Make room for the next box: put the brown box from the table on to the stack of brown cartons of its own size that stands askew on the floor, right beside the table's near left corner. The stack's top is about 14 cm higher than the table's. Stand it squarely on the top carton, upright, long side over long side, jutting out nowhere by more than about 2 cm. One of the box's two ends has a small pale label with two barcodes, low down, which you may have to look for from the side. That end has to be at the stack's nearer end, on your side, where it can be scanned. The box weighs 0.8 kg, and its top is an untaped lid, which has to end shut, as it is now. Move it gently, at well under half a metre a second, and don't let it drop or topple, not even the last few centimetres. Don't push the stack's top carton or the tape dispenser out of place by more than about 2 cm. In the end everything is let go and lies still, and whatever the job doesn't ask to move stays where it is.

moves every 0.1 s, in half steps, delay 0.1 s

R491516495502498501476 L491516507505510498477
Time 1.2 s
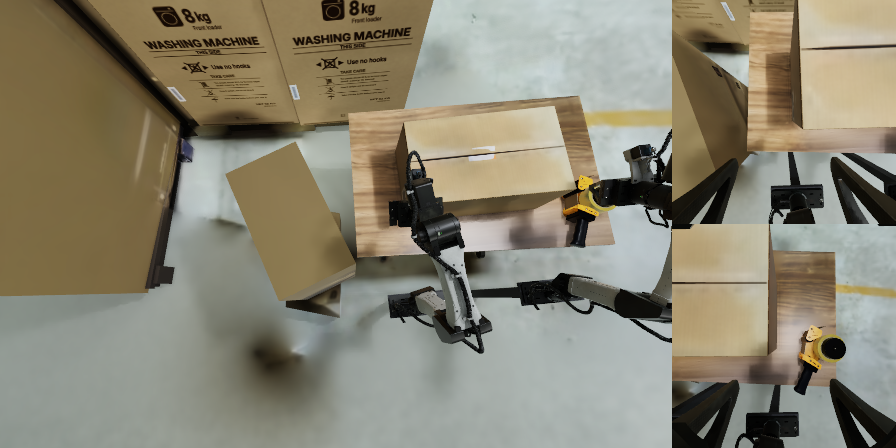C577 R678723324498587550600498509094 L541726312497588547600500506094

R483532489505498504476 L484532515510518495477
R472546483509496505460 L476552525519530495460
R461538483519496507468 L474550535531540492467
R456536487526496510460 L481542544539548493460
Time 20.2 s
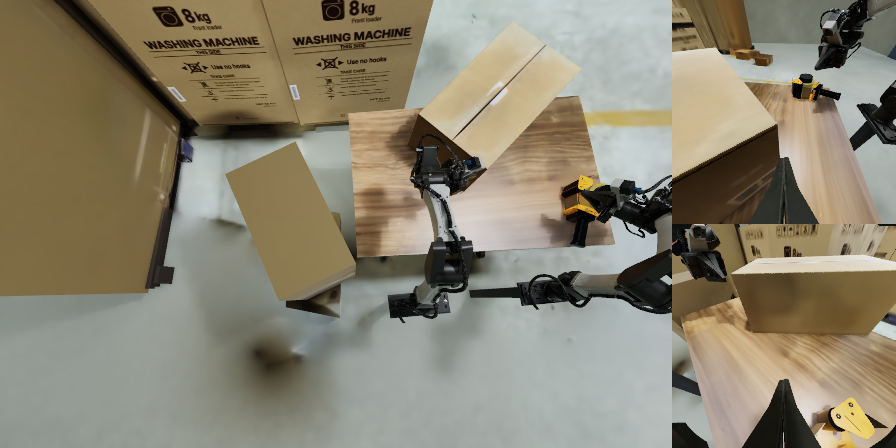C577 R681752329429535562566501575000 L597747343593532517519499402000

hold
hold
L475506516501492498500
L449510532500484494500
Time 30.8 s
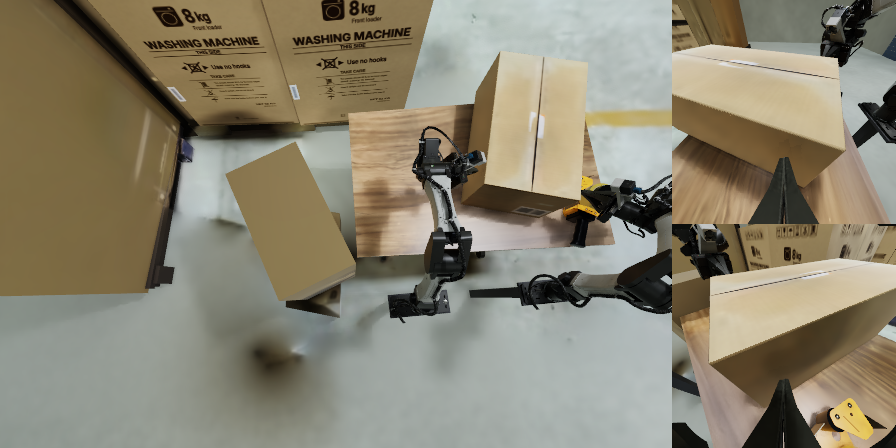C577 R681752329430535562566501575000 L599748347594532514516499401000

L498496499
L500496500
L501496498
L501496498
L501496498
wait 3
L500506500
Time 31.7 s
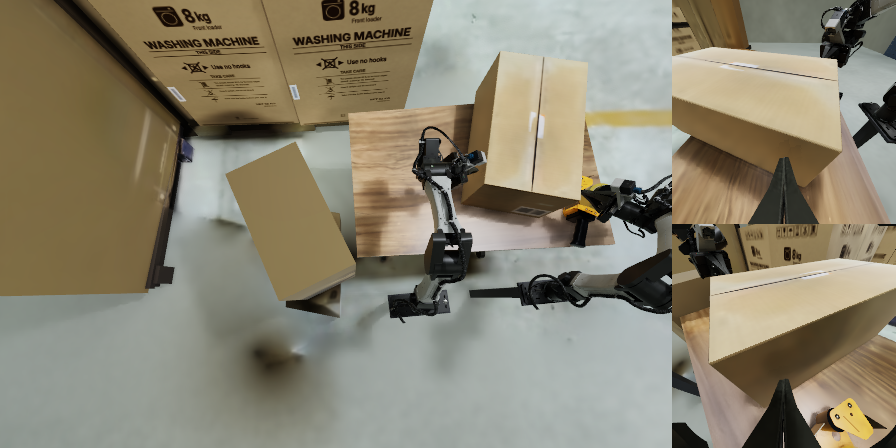C577 R681752329430535562566501575000 L599747347594532515516500401000

L500506500
R477500509500506500500 L514504503497502501500
R454502519500512500500 L529502507497506501500
R447502516502512501500 L541502505
R459494517503510497500 L548502503
R488494519501512496500 L541500505
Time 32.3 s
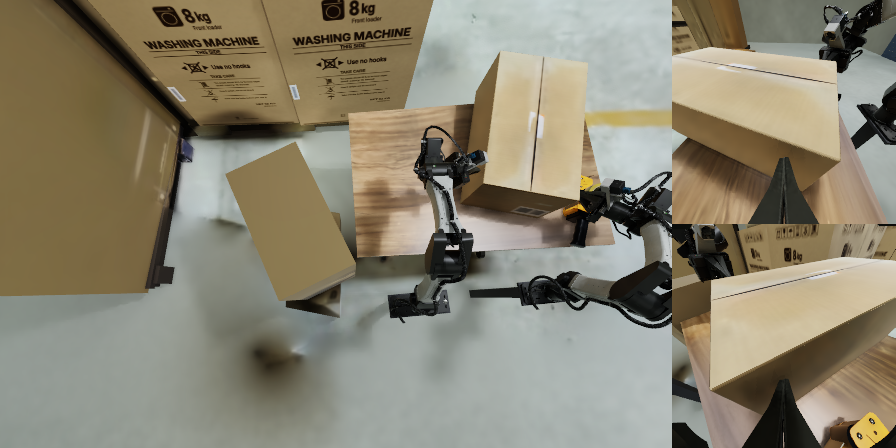C577 R674753330431534564568503573000 L602746347594532513514498401000

R492500514501508496500 L529494507
R491502507 L529486503
R490500503504502495500 L530476499
R491500501504500495500 L533462498506504500500
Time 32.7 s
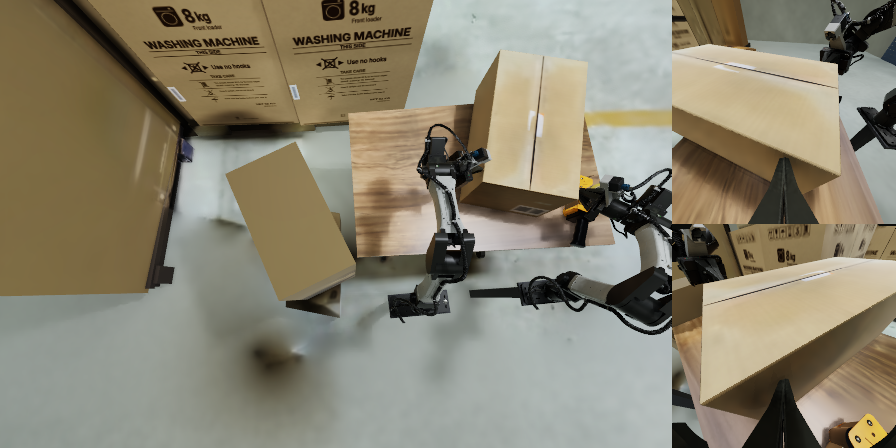C577 R674753332433534566571505570000 L603746348593533514516495401000

R490500498505500493500 L535446498508506501500
R490500498505498493500 L539420500510502495500
R491502496504498495500 L543394499512500492500
R491502496 L552376494512500485500
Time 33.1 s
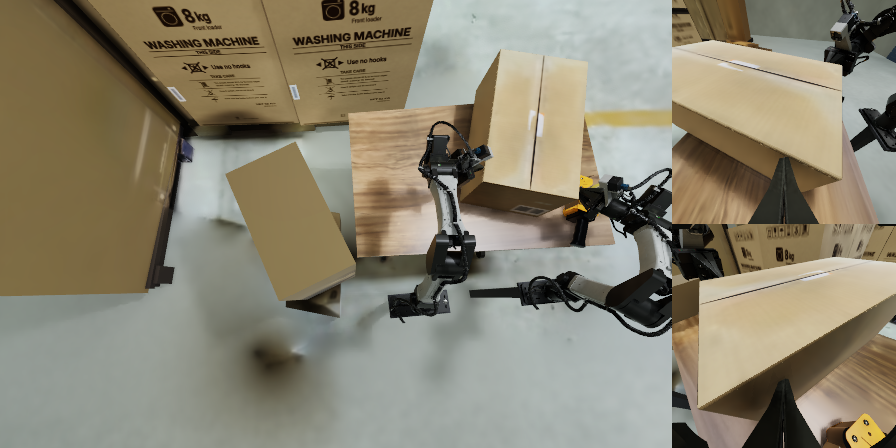C577 R674753333434535567572502570000 L603743349592535517521492403000

R493502497 L560358495518500481500
R493502497 L562372496518502481500
R495500496 L570384495515502482500
R498500495 L576392497513502483500
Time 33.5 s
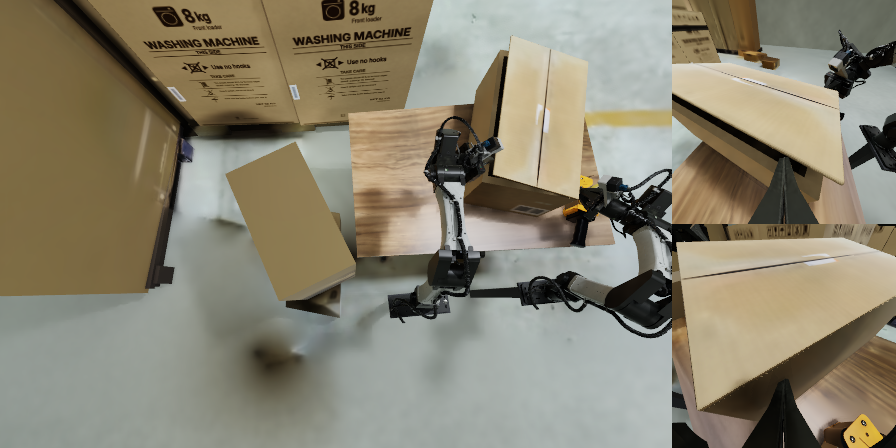C577 R673753333434535567571500570000 L608726348593528523525494403000

R502500494 L576390497513500483500
R507500494 L565382503515492484500
R508500495 L557376507519486484500
R511500494 L561376508521484484500
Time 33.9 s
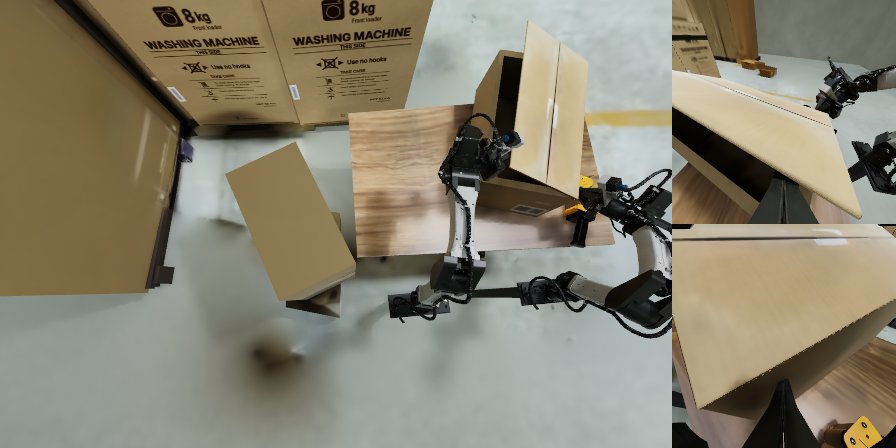C577 R673753333434535567571498571000 L616716346595522523525492404000

R514500492496500505500 L567380510521484484500
R518500492495500507500 L569384511519482484500
R520498493495502507500 L566392512518480486500
R517498496495500507500 L546412513518482487500
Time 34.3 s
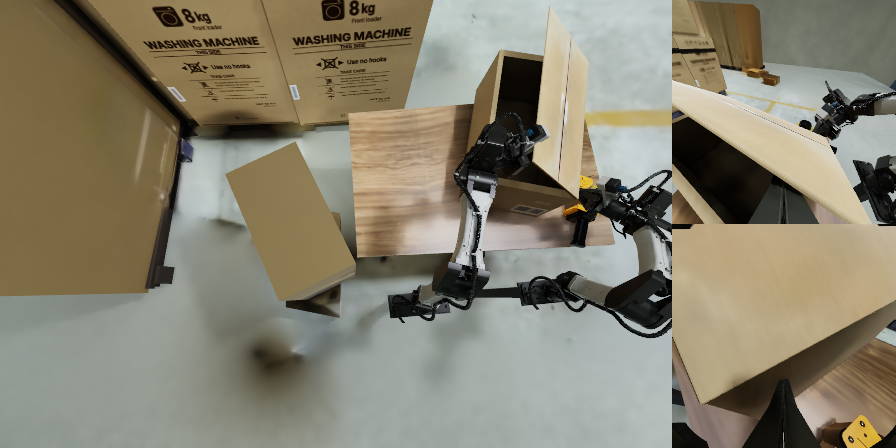C577 R673753332434536566570497571000 L626705345595517527528492404000

R516496498495502507500 L540418513520482488500
R515496499495502507500 L535424514520482488500
R517494500497502507500 L538424512521484489500
R517494500497502507500 L537422510522486487500
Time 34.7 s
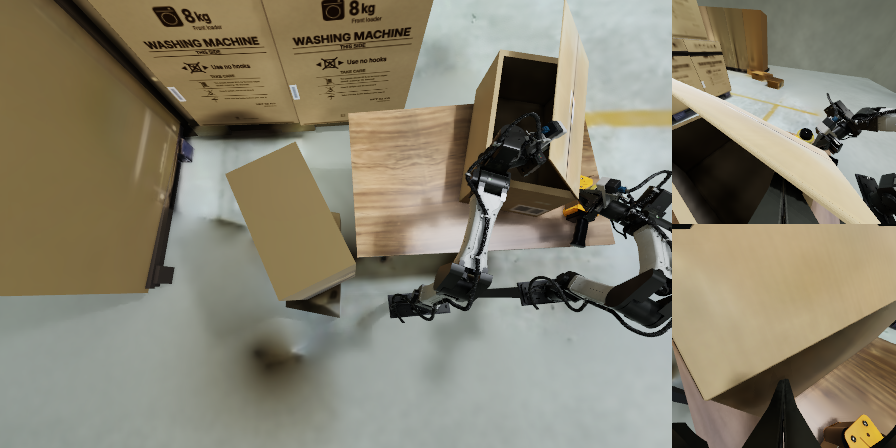C577 R673753332433535565570499572000 L632700345594516531533491406000

R516494502 L532428510522488487500
R512496502 L527434513521488489500
R506498502 L525436512521488489500
R504500501 L525438512521490489500
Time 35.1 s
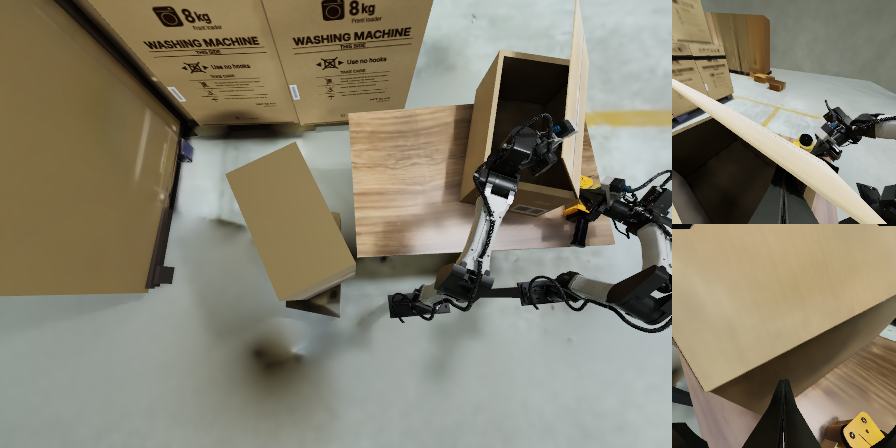C577 R675753332432534565570501572000 L635697344593514533534492406000

R504500501 L525440514521490489500
R504500501 L527440514521490489500
L522444515521490489500
L520450516521492491500
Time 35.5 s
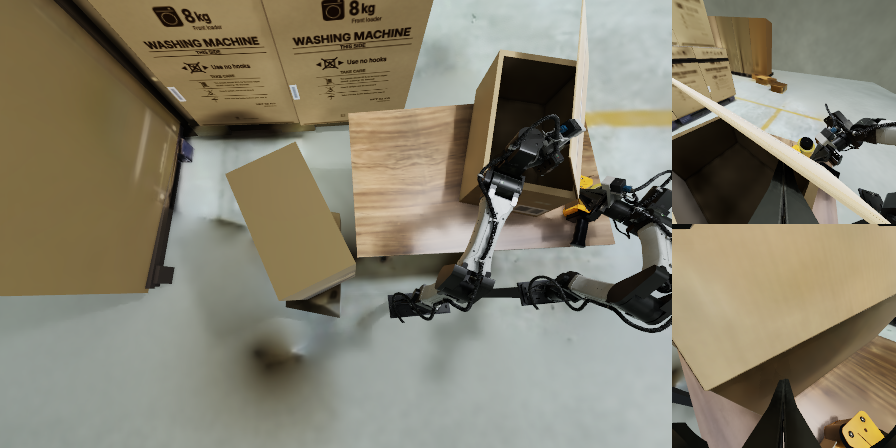C577 R675752332433534566570501571000 L637694344593512535536493407000

L515456516518492492500
L513458518518494492500
L513460516518494492500
L515464516518494492500
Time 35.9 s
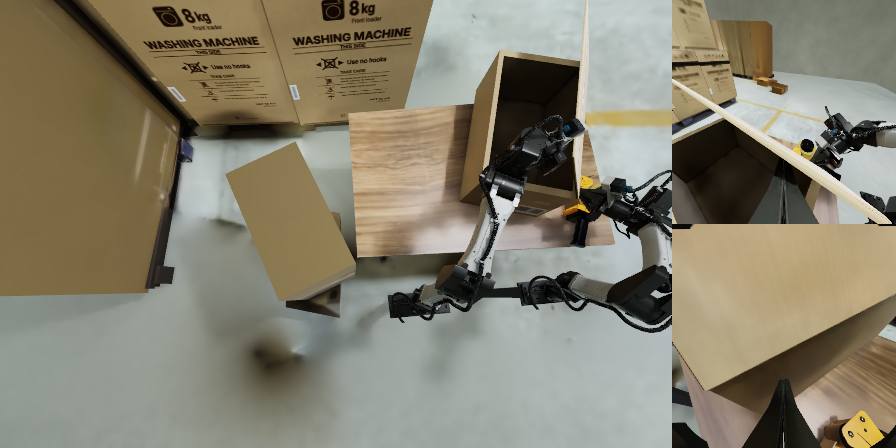C577 R675752332433534566570501571000 L637693344593511535536494407000

L513468516515494493500
L510480514511496494500
L504490512506496496500
L501498509
